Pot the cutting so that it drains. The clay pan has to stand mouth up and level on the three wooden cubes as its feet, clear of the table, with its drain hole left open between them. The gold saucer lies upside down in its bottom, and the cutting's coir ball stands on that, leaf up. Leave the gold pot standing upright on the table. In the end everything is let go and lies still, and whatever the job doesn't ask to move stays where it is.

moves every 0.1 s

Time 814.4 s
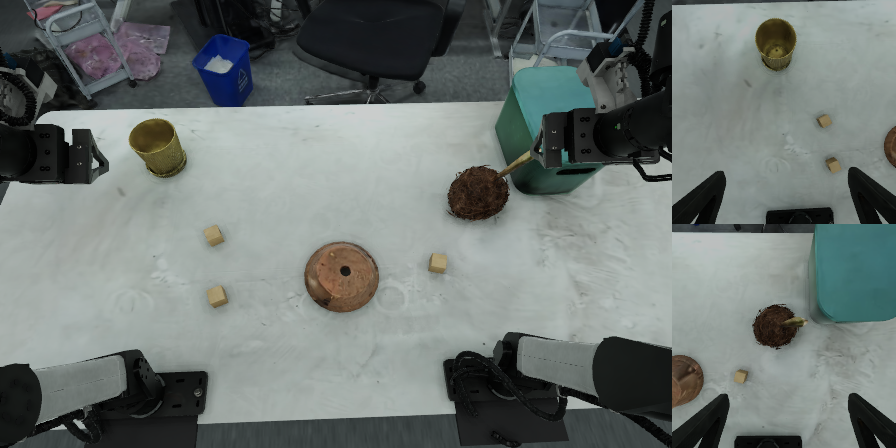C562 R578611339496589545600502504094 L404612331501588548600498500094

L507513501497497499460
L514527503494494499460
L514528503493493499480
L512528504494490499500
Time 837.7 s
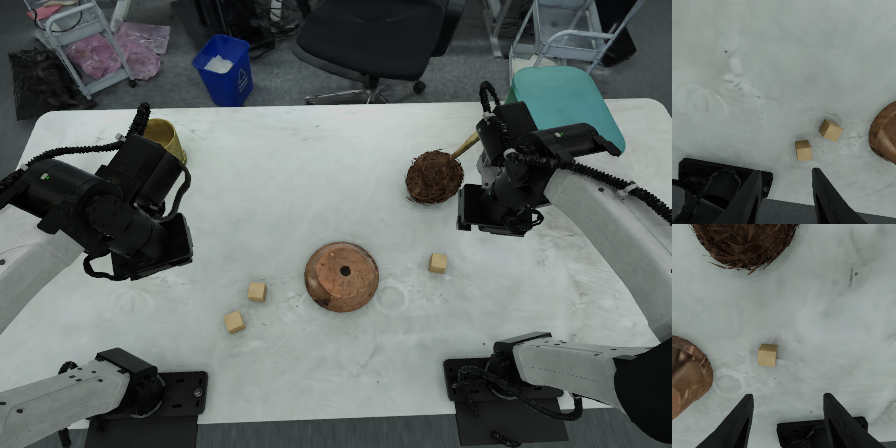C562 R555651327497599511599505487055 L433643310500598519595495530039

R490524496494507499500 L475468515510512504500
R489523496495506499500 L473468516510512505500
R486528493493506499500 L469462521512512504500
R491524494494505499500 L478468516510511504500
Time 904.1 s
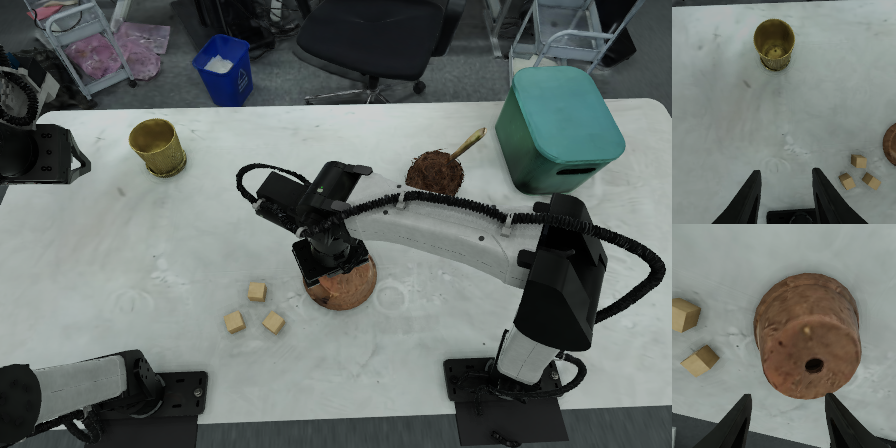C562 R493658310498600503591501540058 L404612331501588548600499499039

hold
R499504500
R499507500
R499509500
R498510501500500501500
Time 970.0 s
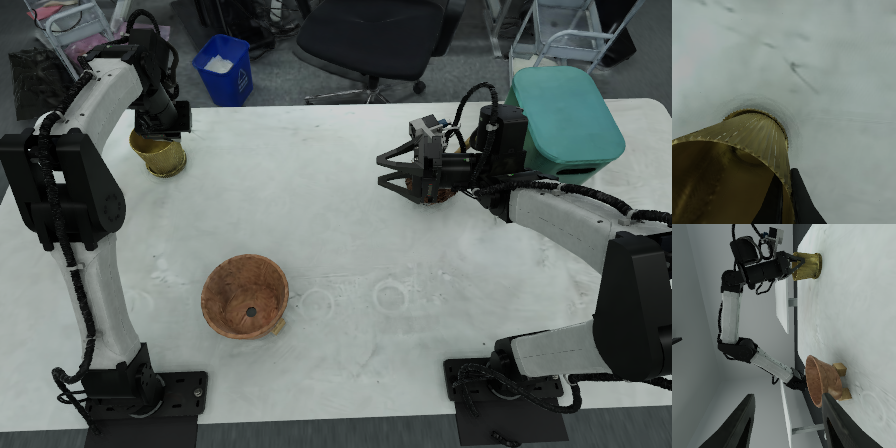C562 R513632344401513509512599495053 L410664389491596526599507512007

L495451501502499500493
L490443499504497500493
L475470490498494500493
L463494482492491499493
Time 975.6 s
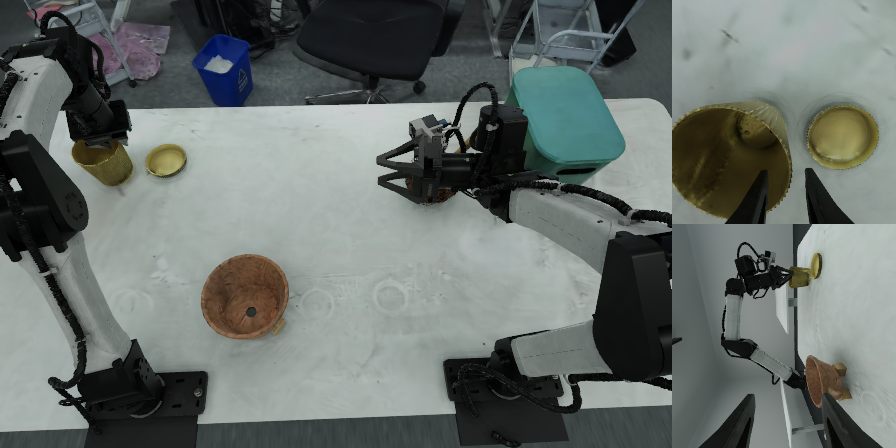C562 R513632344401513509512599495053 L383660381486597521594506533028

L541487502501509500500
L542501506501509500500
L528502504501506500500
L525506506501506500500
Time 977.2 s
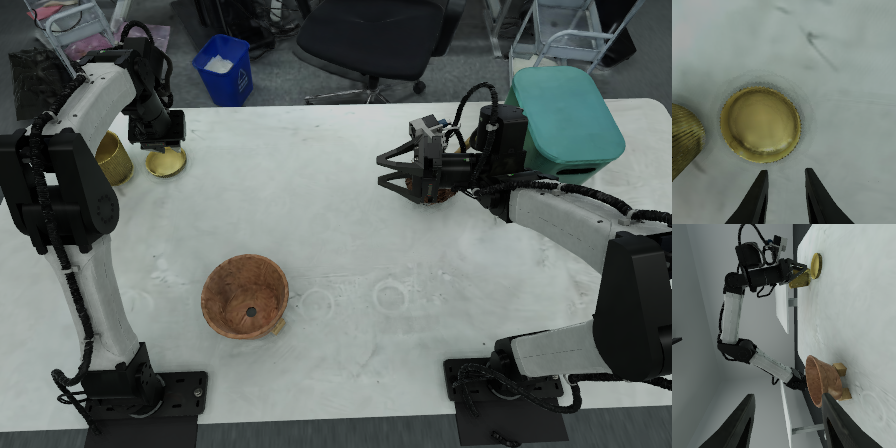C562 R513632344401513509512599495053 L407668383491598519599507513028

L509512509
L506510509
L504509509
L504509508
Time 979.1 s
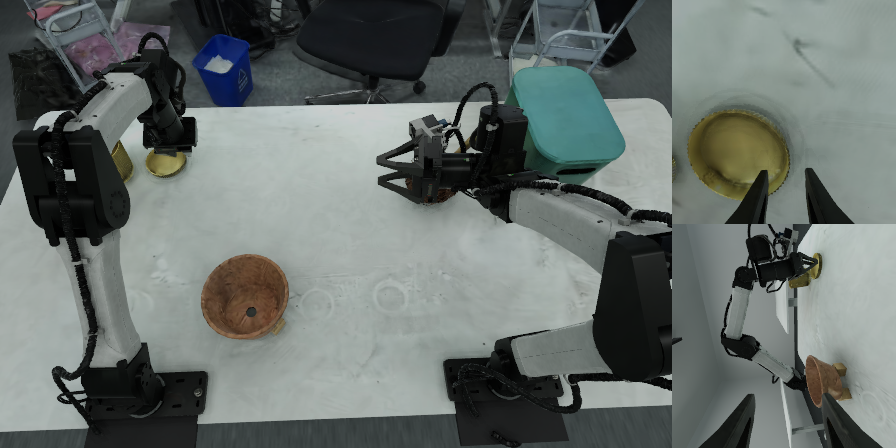C562 R513632344401513509512599495053 L409676388491598520599507512028

L498512502
L498513499
L499515497
L499515496
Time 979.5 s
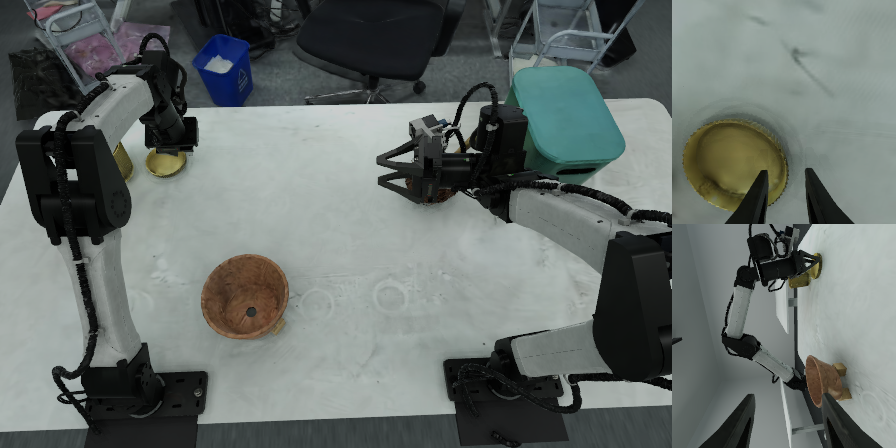C562 R513632344401513509512599495053 L409678389491597521599506512028

L499517495
L498515495
L498512495
L498509496
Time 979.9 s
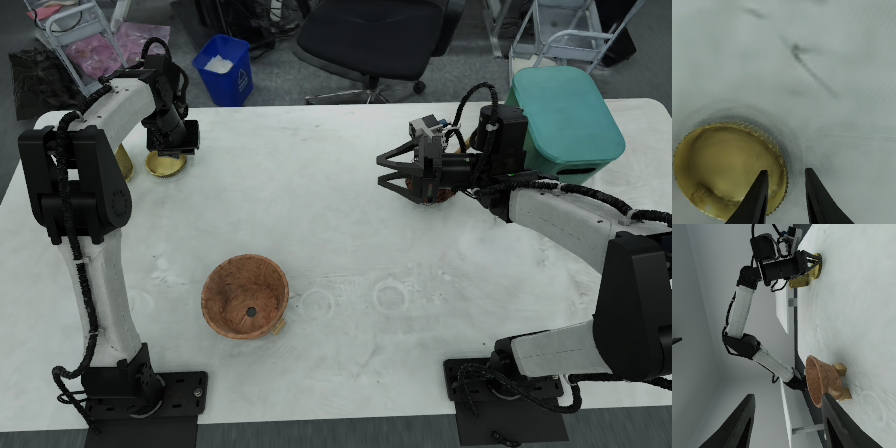C562 R513632344401513509512599495053 L409680389491597521599506512029

L499508495
L499508495
L499507495
L499504497
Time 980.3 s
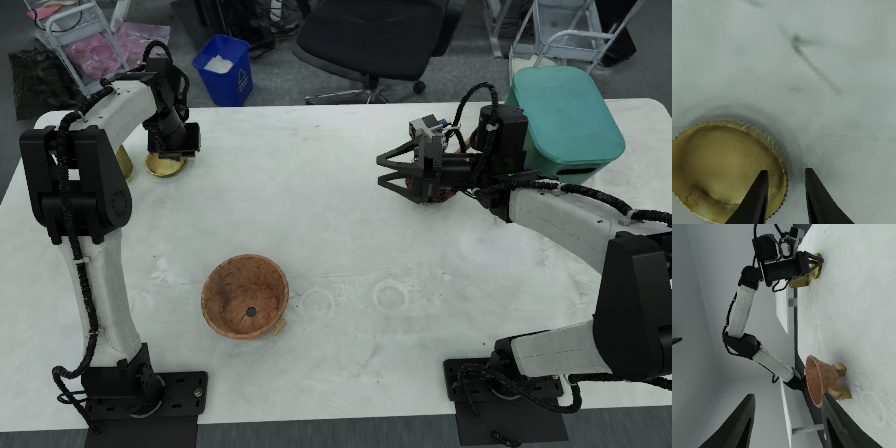C562 R513632344401513509512599495053 L409682388491598520599506511029

L499502498
L500501499
hold
hold
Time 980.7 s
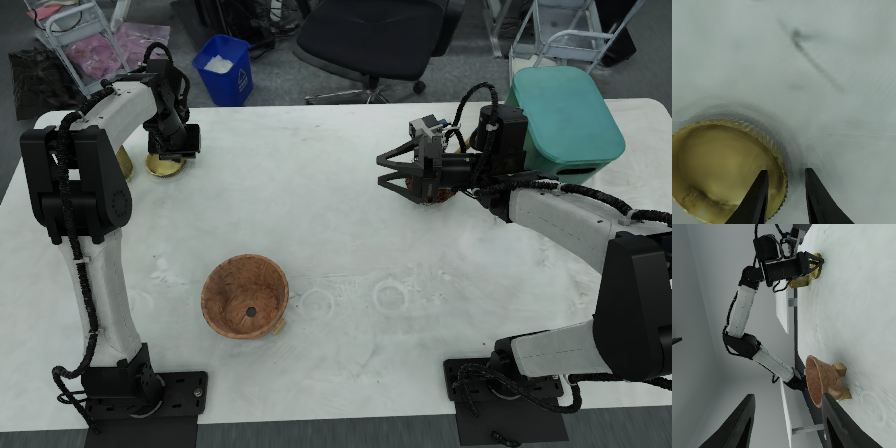C562 R513632344401513509512599495053 L409682387492598519599506512029

hold
L500499500500500500471
L500499500500500500471
L500499500500500500490
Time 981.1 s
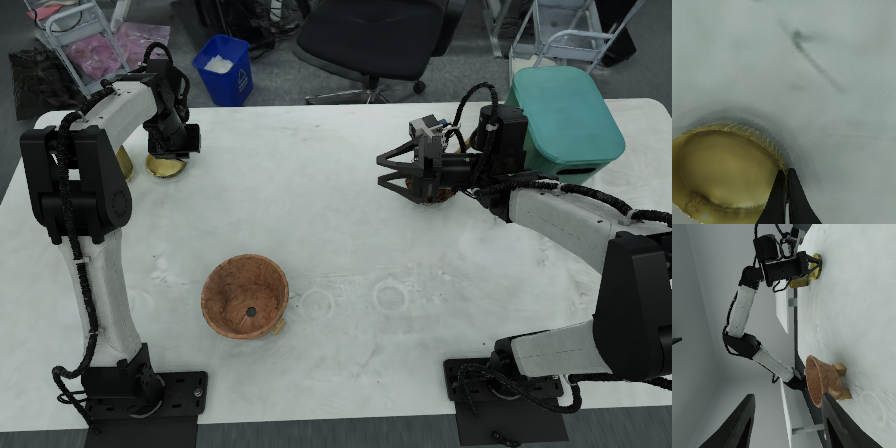C562 R513632344401513509512599495053 L409682387491598520599506512003

hold
hold
hold
R498502499505499501540 L500485500
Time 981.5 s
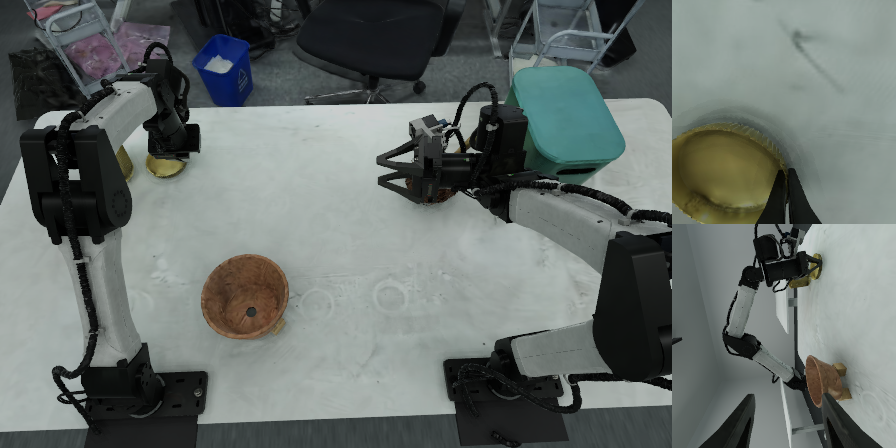C562 R513632345401513509512599496062 L409682387491598520599506512003

R496503498511498501540 L500470500
R496504498511499501523 L500467501
R495507498513498500500 L502456500501500499497
R494508497516498500500 L504452495500500498497
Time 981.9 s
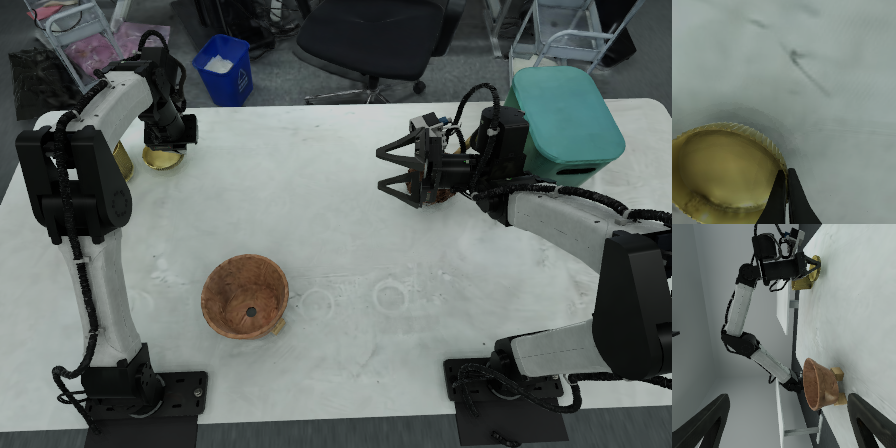C562 R513632345401511509511599504094 L410675389492598520599505512003

R492509497519497500500 L505445491500500496497
R493508496516498500500 L505451492500500497497
R493507497518498500500 L511453485500501493497
R492506497520498500500 L518452479501501489497
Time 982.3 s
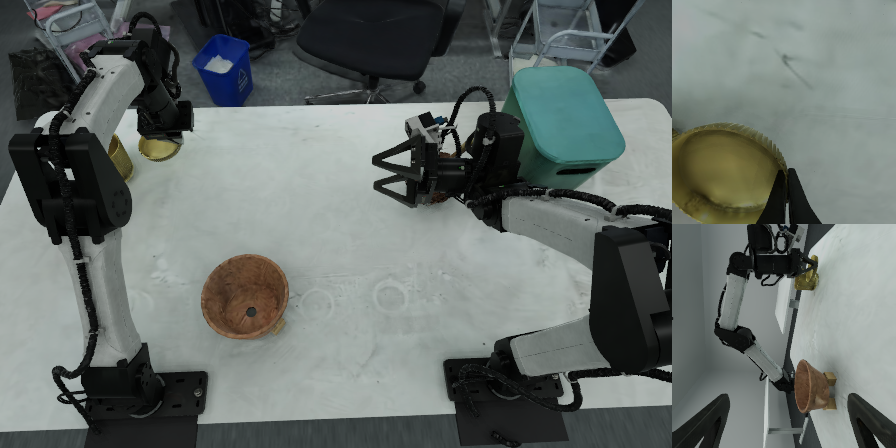C562 R511633344401509508510598517094 L412667388497598519599501512003

R492508497521497499500 L523447475502501485497
R491509497523497499500 L529441473504501481498
R491509497526497500500 L534443469505501478497
R492509497523498500500 L529455472504501481498
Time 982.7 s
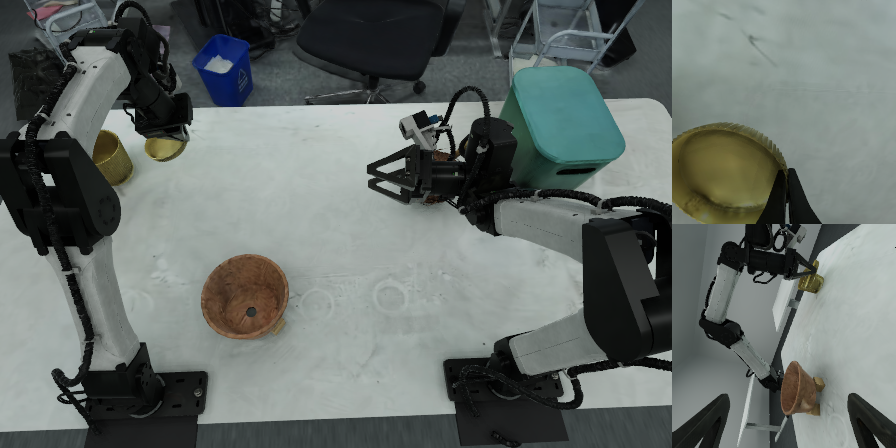C562 R509636343400507505509594534094 L420657382514597521598484511003

R491509497524498500500 L532464471503501479498
R491507497527498500500 L536467472504501477498
R492506497523499500500 L530470478504501481498
R492507497523499500500 L532465482508501479498
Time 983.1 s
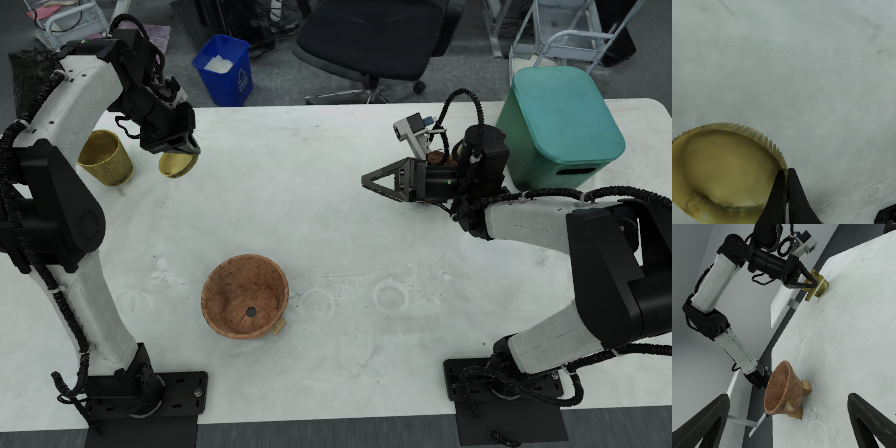C562 R507637342400505503506586551094 L428654372532593517593466513003

R491507497525499500500 L535461484510500477498
R492507497522499500500 L530465485509501481498
R492509496523499500500 L533462485510501479498
R492508496525499500500 L537461484511501477498
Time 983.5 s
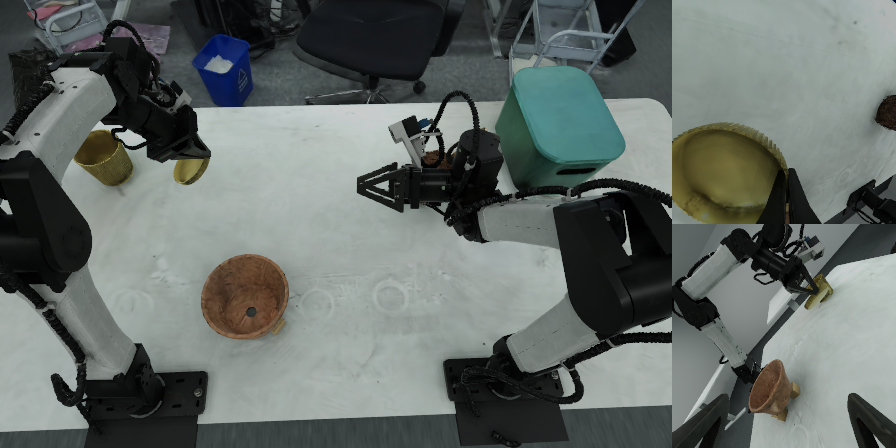C562 R505639341400504501503575566094 L435651367547586520585450514003

R493508497521499500500 L533466484509501480498
R492508497523499501500 L536463484510502478498
R492509496525499501500 L538461484511502476498
R493508496521499500500 L532465485510502479498
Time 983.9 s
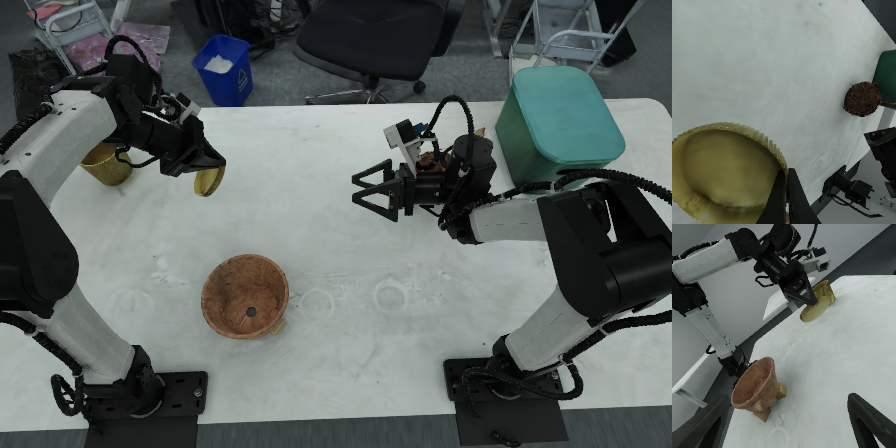C562 R503641341400503498501561579094 L444648360562575521574435514003

R492507495523499500500 L534462484510502477498
R491507496525499501500 L537459484512502475498
R492508497521499501500 L531463485511502479498
R492509497522499501500 L534460483511502477498
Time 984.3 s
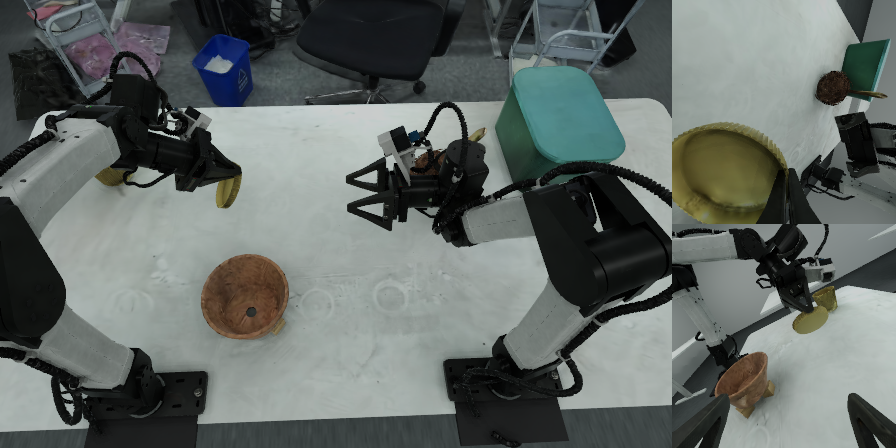C562 R500643340400503496498546589094 L453645354575562523561422514003

R492507496524499501500 L536458484512502475498
R493505496521499501500 L530462485511502479498
R493506496521499500500 L533459484511502477498
R493506497521499500500 L534456485513502475498
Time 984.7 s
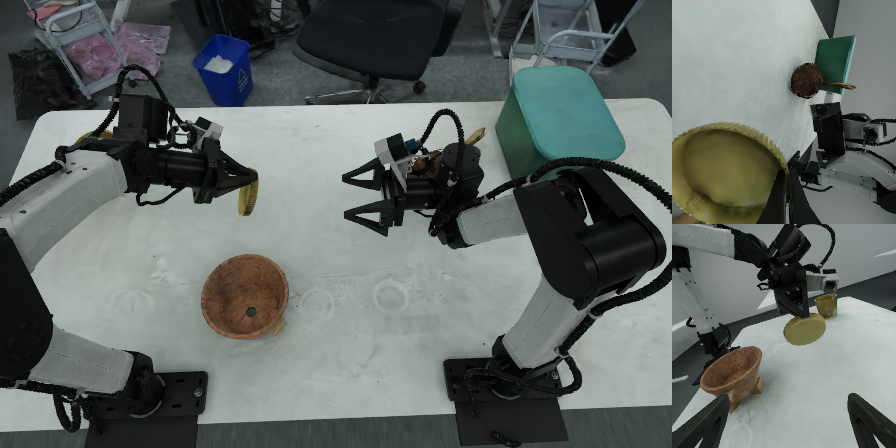C562 R499644339400503494495529595094 L462642348584547526545412514003

R493505498518499500500 L529460485512502478498
R493506498516499501500 L528457487512502478498
R494505499515499501500 L525455491514502479498
R494503499514500501500 L523457489513502481498
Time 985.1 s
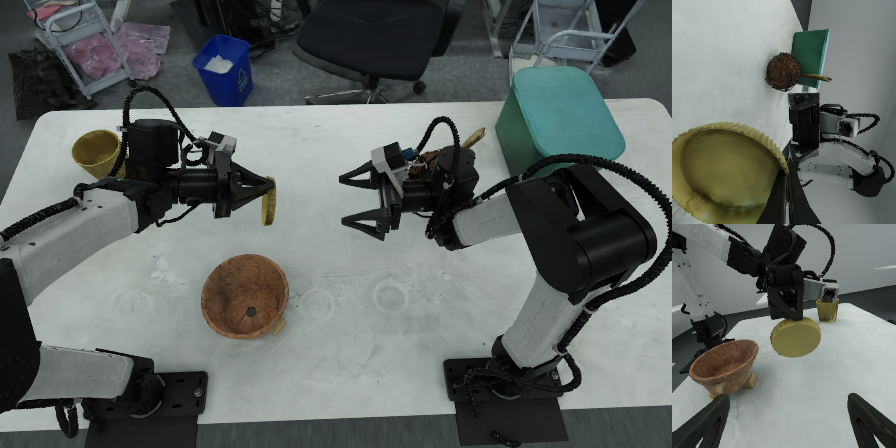C562 R498647338400503493493518598094 L470640343591532527529405514003

R494501499514500501500 L520458490513502482498
R494501499513500501500 L517457492514502484498
R495502500512500501500 L514460492514501486498
R495502501510500501500 L512461492514501488498
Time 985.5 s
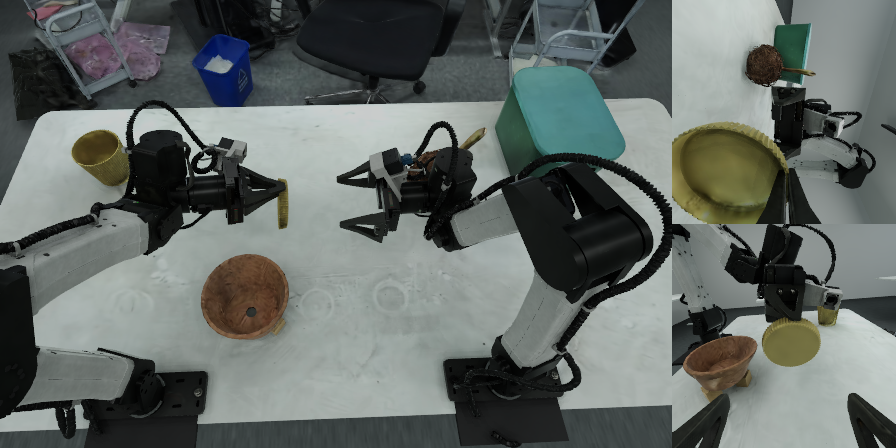C562 R497647338400503492492509599094 L474637341594521527518402513003

R496501501508500501500 L510463492514501489498
R496500501506500501500 L508465493514501490498
R496499501505500501500 L508466493513500491498
R496499501505500500500 L508468493513500491498
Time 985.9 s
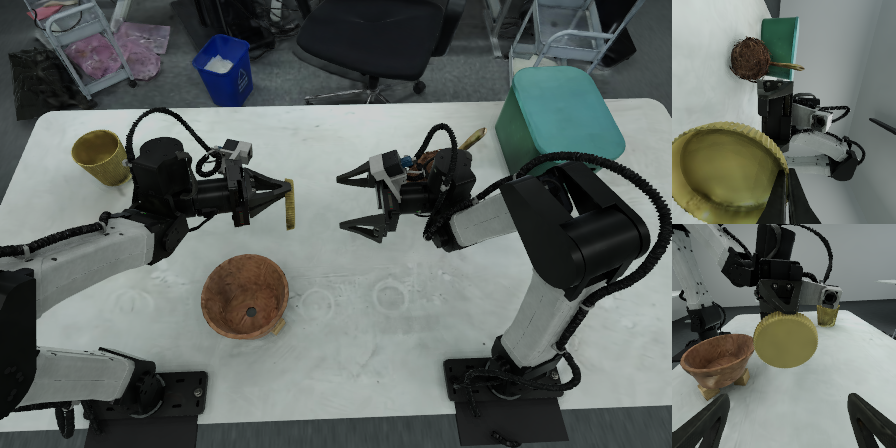C562 R497647338400503492492506599094 L477634339596514526511401511003

R496499501504501500500 L506471494512500492498
R497499501503501500500 L503473497512499494498
R498500502 L501475500511498495498
R499499503 L501477500511498497498
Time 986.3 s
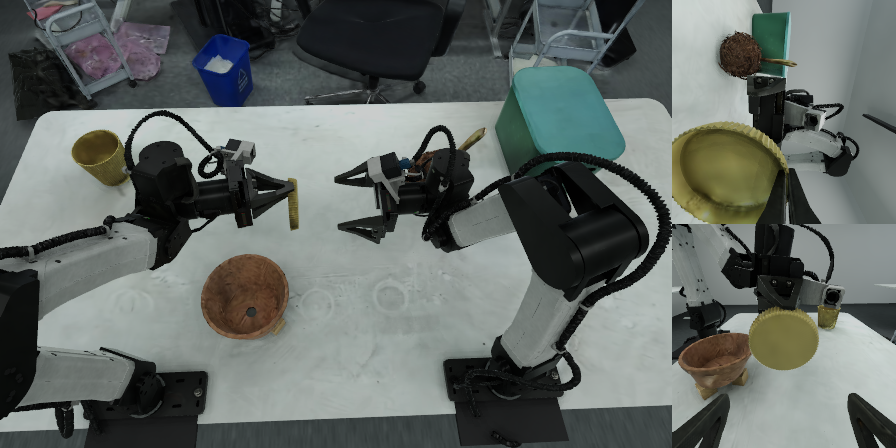C562 R496647338400503491491503600094 L478632338596510526508401509003

R500499502 L500479499510499497498
R500500501 L500480499510499497498
L500481500509498498498
L500485500507498498498
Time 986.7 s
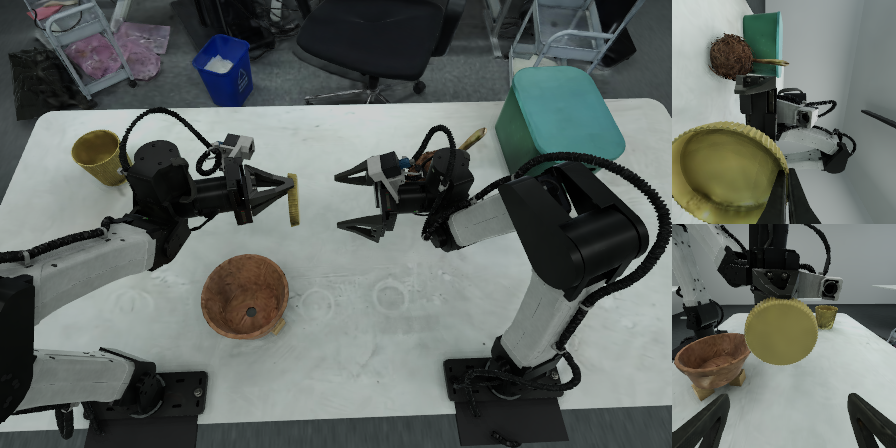C562 R496647338400503492492502600094 L479629337596506526506400503003

L500492500504499499498
L499499502
L499502502
L499503501
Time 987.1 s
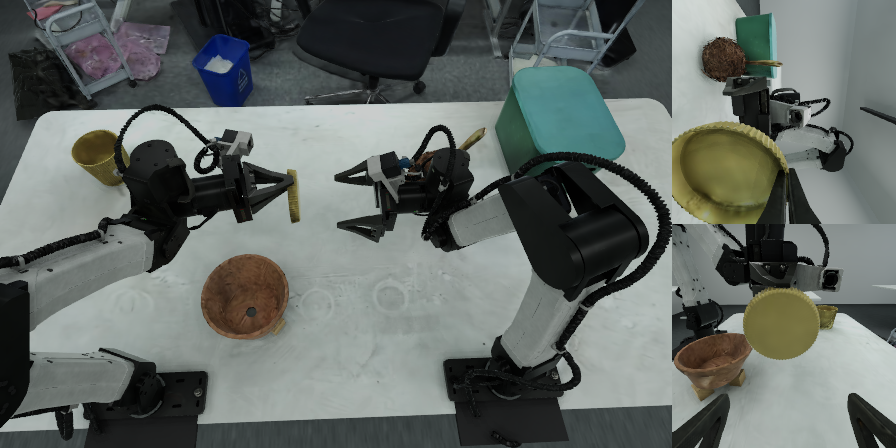C562 R496647338400503492493502600094 L479627337596505527505400500003

L499503501
L499503501
L500503501
L500503501
L500503500
L500502500
L500502500
L500502500
L500502500
L500502500
L500502500
L500502500
L500502500
L500502500
R488500498498498501500 L500502500
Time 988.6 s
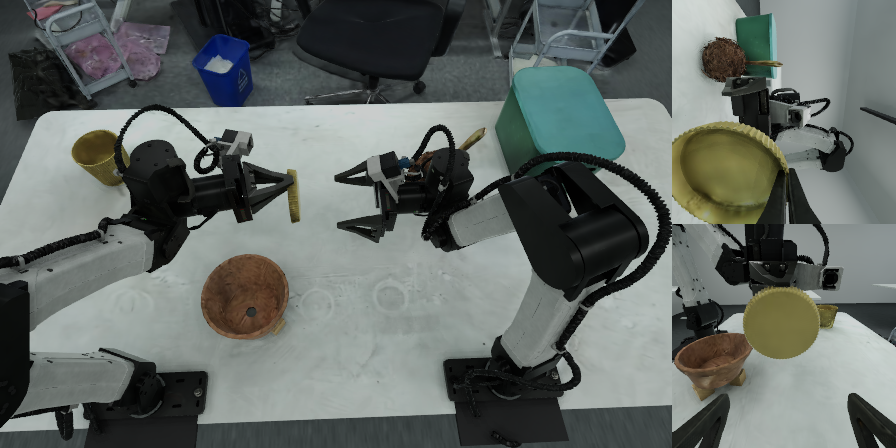C562 R496647338400503492492503600094 L479627337596505527505400500003

R476501496495497503500 L501502500
R465502495493496504500
R462503499492497505500
R474500504495499504500
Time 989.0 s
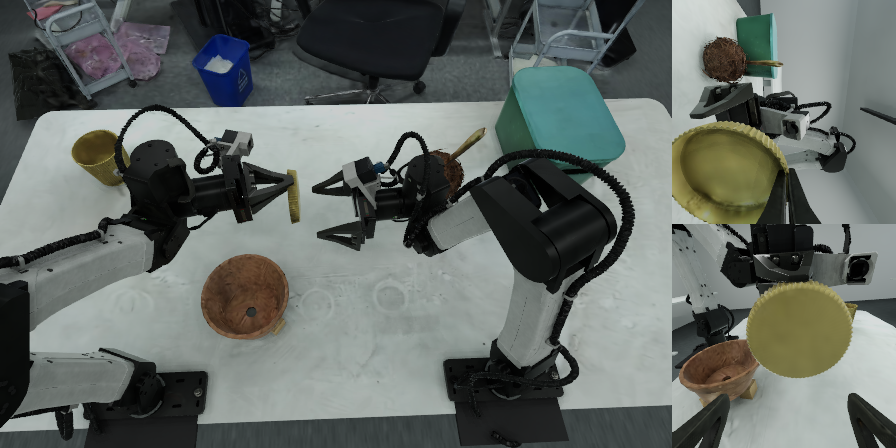C562 R485649333401501485485511598094 L479627337596505527505400500003

R478495507496500505500
R480492507497501505500
R479494506497501504500
R485490505497501503500
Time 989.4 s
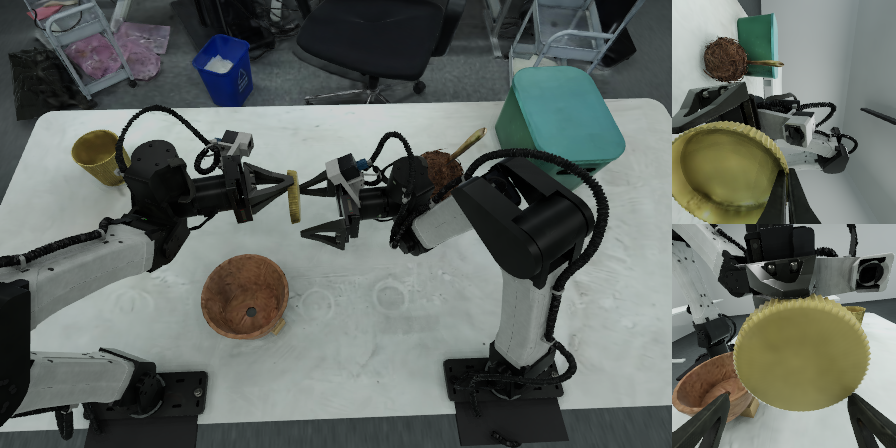C562 R479648333401499483483515597094 L479627337596505527505400500003

R492485508499502503500
R497480510500502503500
R498476509
R499479507
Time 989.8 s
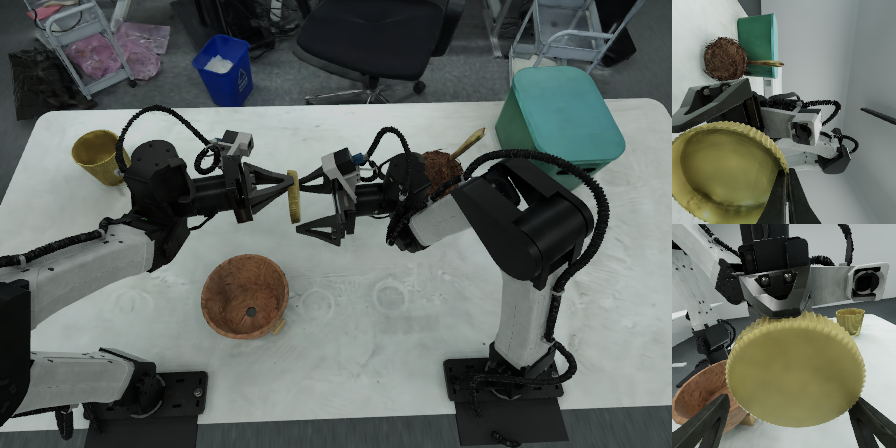C562 R478645334401498483483517597094 L479627337596505527505400500003

R500481506
R500485506
R500486505502501502500
R500486505502501502500
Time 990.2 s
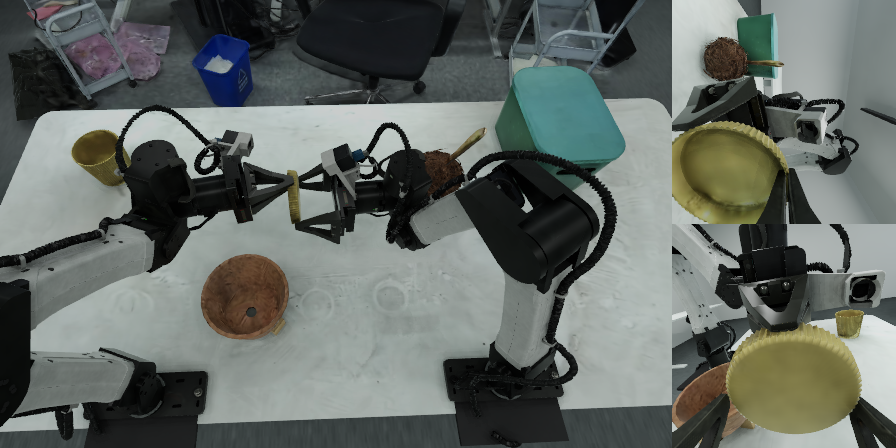C562 R477644335401497484484518597094 L479627337596505527505400500003

R500488505
R501491503
R501493502
R501496501
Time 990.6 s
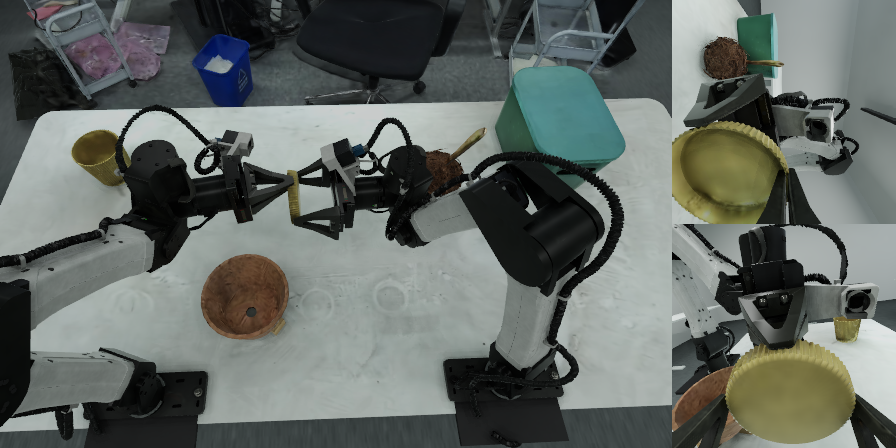C562 R477641335401497484484517597094 L479627337596505527505400500003

hold
hold
hold
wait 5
R500501499501500500494 L500500500500499500504
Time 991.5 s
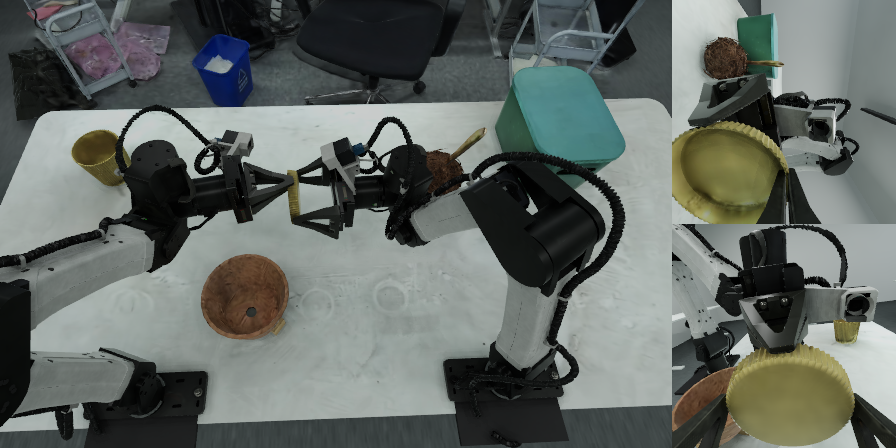C562 R477641336401496485484516597093 L479627337596505527505400500003

R500501499501500500494
R500501499501500500488
R501501499500500500494
R501501499500500500488
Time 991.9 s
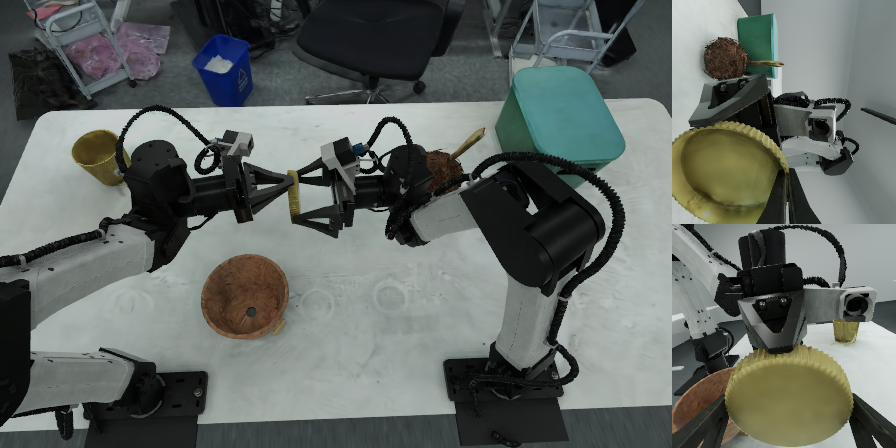C562 R477641336401496485484516597091 L479627337596505527505400500003

R501501499500500500494
R500501499500500500494
R500501499500500500494
R501501499500500500504
L499500500500500500517
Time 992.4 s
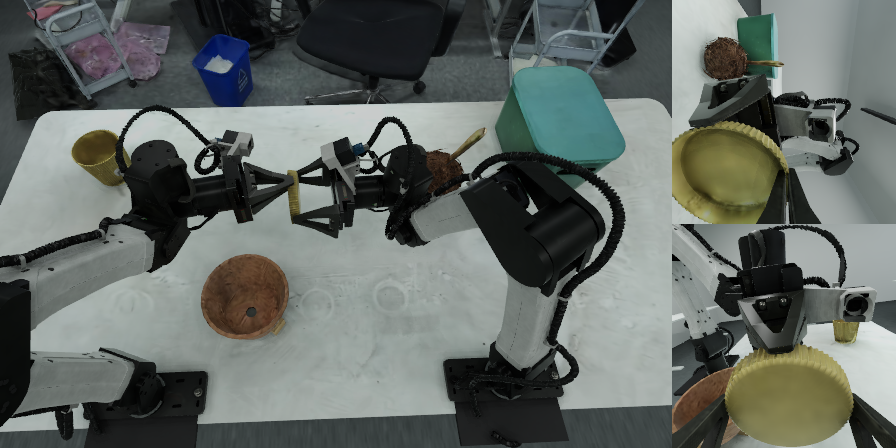C562 R477641336401496485484516597091 L479627337596505527505400500005

L499500500500500500517
L499500500500500500512
R500502499 L500499498
R500503499 L500499497
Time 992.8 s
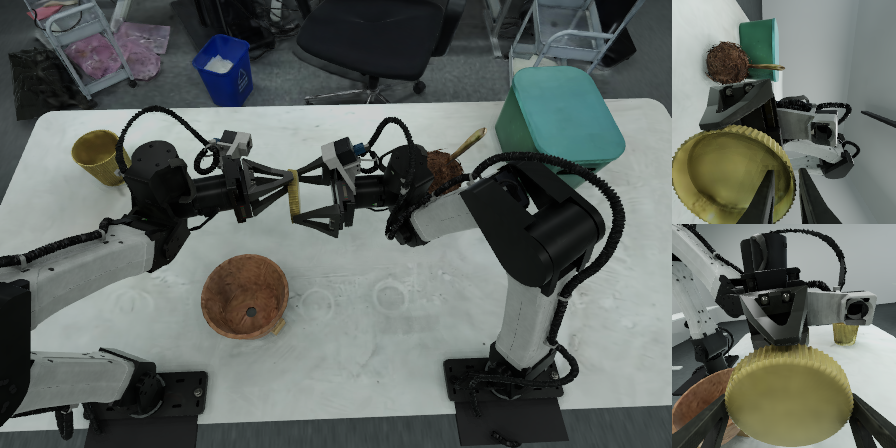C562 R477640336401496485484515598091 L478628338596505529505400501019

R500503500 L501499497
R508503501 L486498496
R516503501 L471497495
R515503499497502496500 L459495494501502502500
R510499496497504493500 L456492491503503505500
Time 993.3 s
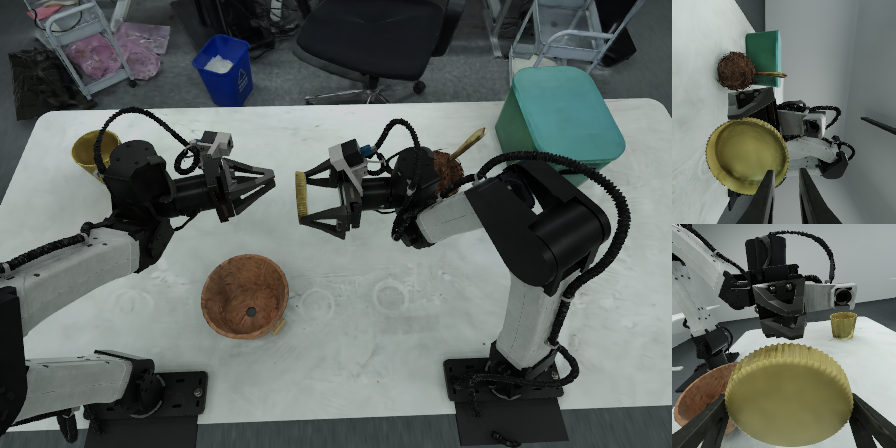C562 R481641336401497486486517597091 L469628339594507533507400502019

R504497494497503492500 L468492487503506505500
R498503491494506487500 L469491486502506511500
R493514490489509481500 L467487488503506517500
R493520492488509483500 L475485489504505514500
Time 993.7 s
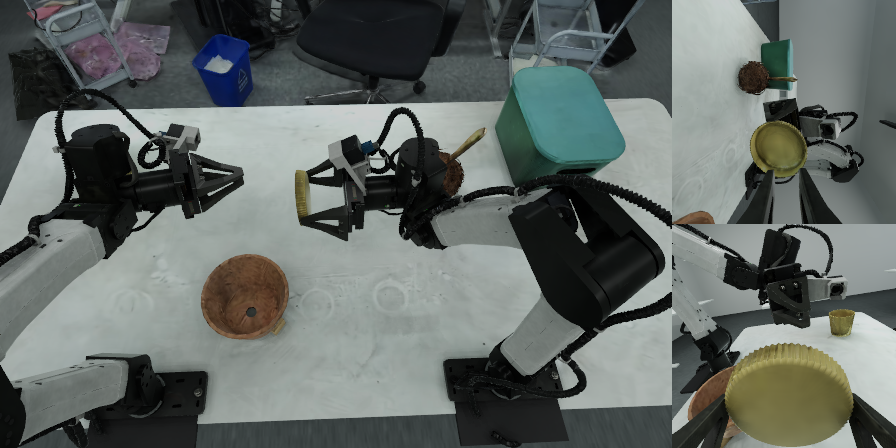C562 R481636332401505490491519598091 L457626340592518535519402499019

R491522491488510480500 L476490483502505516500
R491526492486512477500 L474497480499505518500
R489524488485514474500 L469493483500503522500
R487516487486514474500 L468494487501501524500
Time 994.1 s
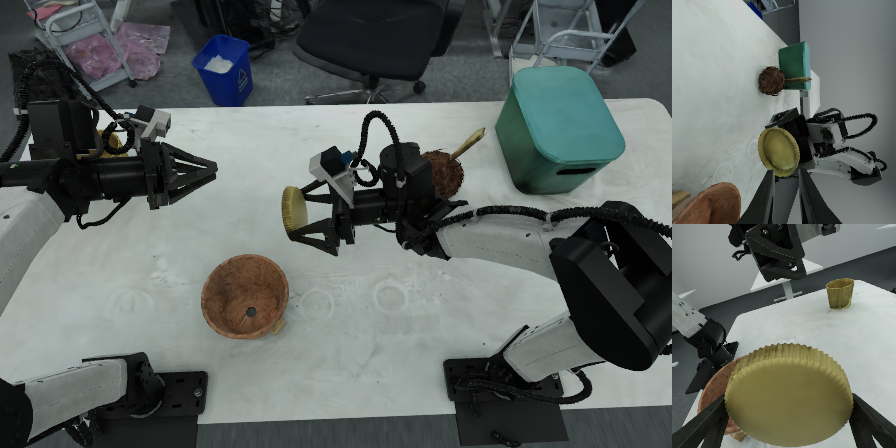C562 R478640326403523497504530595091 L448621338587534537538408494019

R488512490488515473500 L469500485498501525500
R489511492488516473500 L468502485497500526500
R491512490488516472500 L467499488498499526500
R493512489487517472500 L466497489499499526500
